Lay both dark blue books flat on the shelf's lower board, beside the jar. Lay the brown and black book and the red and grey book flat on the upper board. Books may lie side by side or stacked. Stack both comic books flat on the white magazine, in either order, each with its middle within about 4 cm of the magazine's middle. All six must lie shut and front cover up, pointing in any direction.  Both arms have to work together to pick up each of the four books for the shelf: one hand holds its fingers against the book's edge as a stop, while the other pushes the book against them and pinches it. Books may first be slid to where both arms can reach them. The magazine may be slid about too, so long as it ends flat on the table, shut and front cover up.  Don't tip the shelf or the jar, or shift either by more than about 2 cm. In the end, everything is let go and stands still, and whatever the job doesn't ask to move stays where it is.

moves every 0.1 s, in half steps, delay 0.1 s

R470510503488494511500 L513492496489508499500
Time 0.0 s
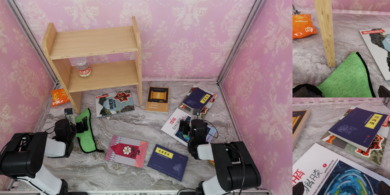C551 R559704375511544589599499488091 L401706379496540592600496506092

R442520507478490523500 L525486491476518500500
R444516507479490522500 L524480494479516500500
R433508507479490524500 L529474487477520499495
R426514499473492527500 L534492472468524497495
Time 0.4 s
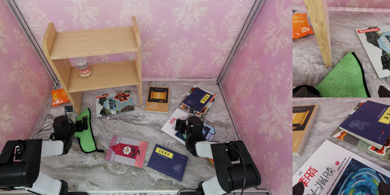C551 R552706376503552585600505493091 L403702379500547588600496502090

R421512499473490527500 L533496465465524497500
R414506494472492528500 L539488459463526495500
R414512486466492528500 L541492450462526494500
R419514479465494527500 L540498445462524494500
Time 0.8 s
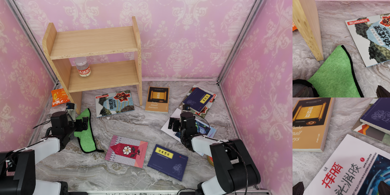C551 R541705376493560580599515498091 L407700375509558581600494493088

R418514472463494525500 L540500440462524491493
R418518463460496525500 L542498436464526490493
R421518461461496522500 L542492436467526490500
R422514455459498521500 L544484433468526486495
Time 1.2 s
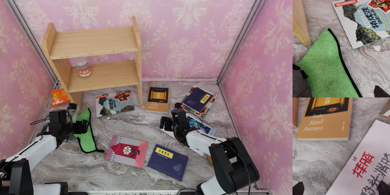C551 R527705373481569570596526500091 L412700367519571568598488486081

R425508449459498521500 L547480433470526484495
R425506447461500519500 L546478434471524483500
R429504440459500518500 L549472435471526480495
R430506434457500515500 L554466435474528477495
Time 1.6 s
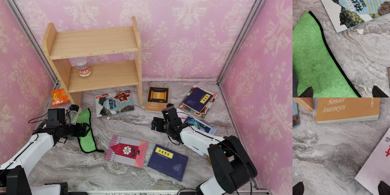C551 R513704366471578556593536498091 L418698358531579553595478478075

R434504433458502513500 L557462438476528476500
R436502429457502512500 L559460446479528473494
R440502422457504509500 L562458452482528471494
R440500419456504508500 L563458459483528469500
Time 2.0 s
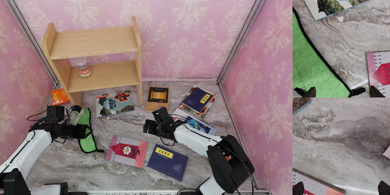C551 R502703357465584541591541493091 L424693352544580541589465471067

R443502416456504505500 L564476469480528469494
R448504415457506503500 L563492478478526469494
R451506415456506502500 L560504483475526469500
R456514410456506496500 L562508485473524467495
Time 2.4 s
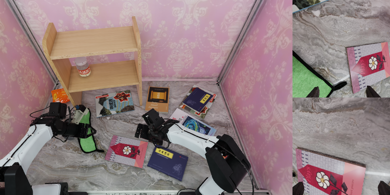C551 R493702347462588528590543487091 L431692349556577529582453467061

R462520410457504491500 L563508486472524466495
R477520424464504490500 L555502486477520472500
R509538441470504484500 L553502481475518472495
R535556452474504477500 L552502480472518472495
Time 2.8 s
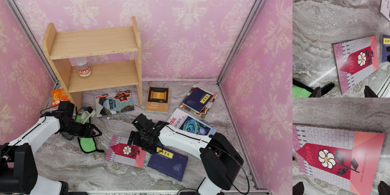C551 R487704335463592512590538481091 L438696348567573512572439469056

R540556464478502479500 L546502483473516473500
R523534484489502488500 L546512477467514473500
R504506504500502500500 L547516471463512474500
R494492511506502503500 L540510475469510477500
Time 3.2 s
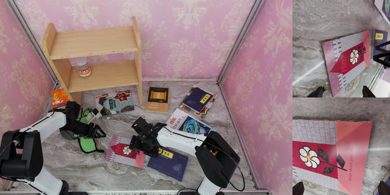C551 R489710332469595506592532478091 L444700347574567498564428474052

R494492508 L530510473470506481494
R498494504 L521506476472504484494
R501496504 L518506475472504487500
R503496503 L518508475474504489500
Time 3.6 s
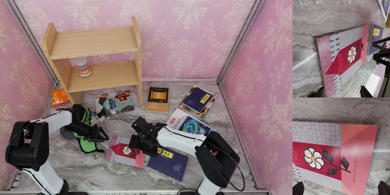C551 R488709333467594508592534479091 L447706344577562486560421484047

R503496503 L517500480479504489500
R503496503 L512496484486502491500
R503496503 L509496486492500491500
R503496503 L508500488495500494500
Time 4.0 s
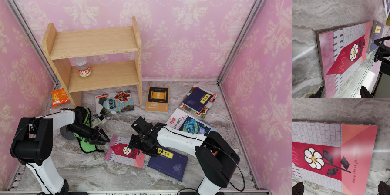C551 R488709333467594508592534479091 L448708343578560482559420488047

R501496501 L506506486495500494500
R500496500 L505508485495500494500
L505504488493500495500
L505500488493500495500
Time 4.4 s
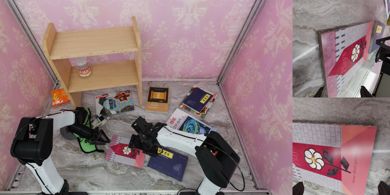C551 R488709333468594508592533479091 L448709343578560483559420487047

L505498488492500494500
L505498488492500494500
L505498488490500495500
L506498486492500494500
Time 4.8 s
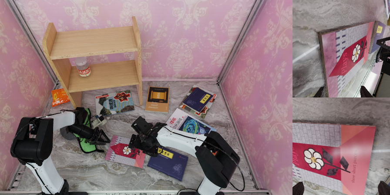C551 R489709333468594508592533478091 L448710343578560483559420487047

L505496488492500494500
L503496489493500495500
L503496492
L503496494
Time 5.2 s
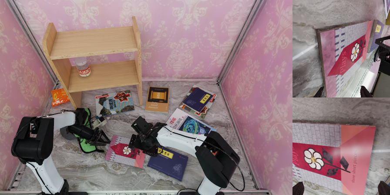C551 R489709333468594508592533478091 L448709342579558481558419489047

L500498497
hold
hold
hold
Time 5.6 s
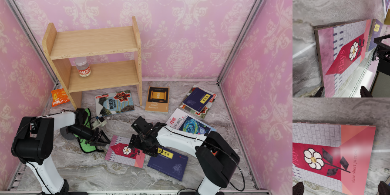C551 R489709333468594508592533478091 L448709341579558481557418490047

hold
R496514501 L504516496
R493528504503498500500 L507532493
R494534503 L509540489497498500500
R497542500 L509538495496498501500
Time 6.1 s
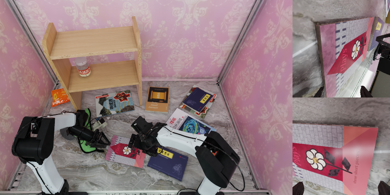C551 R487709334466593510591535479091 L449713339579558479557418491047

R505548493 L510528502
R505550490496500496500 L511522506
R505548490495500494500 L514522504501498501500
R505546490495500494500 L517522501
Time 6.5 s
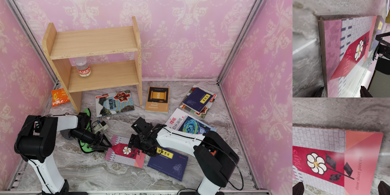C551 R487711334466593511591536479091 L450714338581555479555417493046

R506546489495498494500 L516522499500500503500
R508546488495498494500 L514522498
R509542486495498494500 L511522498501500507500
R508538488495498494500 L509522498500500508500
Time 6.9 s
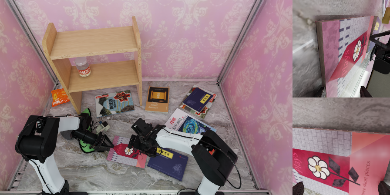C551 R487713335466593511591536479091 L453714338583552479553415494046

R499536487496496498500 L513522496501502507500
R491534490496496501500 L514522495504504507500
R481530493498494507500 L519522494504504507500
R469526498499494511500 L520520493505506506500
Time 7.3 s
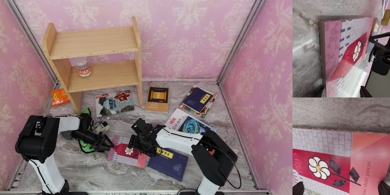C551 R487712335466593512591536479091 L453714338583552480552415496046

R460500506505494517500 L519520491505506506500
R460474509508494517500 L507520496504504507500
R464464508508494517500 L501520499502502509500
R486470499503498503500 L496520498502502511500
